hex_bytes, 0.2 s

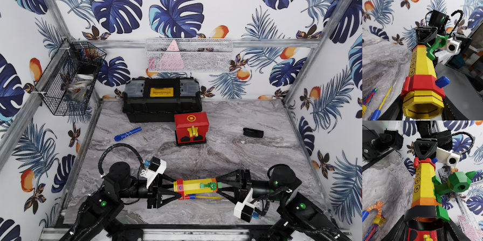R 124 638 244, -98 11 16, -3 -90 43, 48. L -17 640 230, 99 12 2, 7 -44 -90, 48. Camera 900, 0 78 63, 100 0 0

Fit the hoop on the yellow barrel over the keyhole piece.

7FF805817800800800F31800800800800800800979
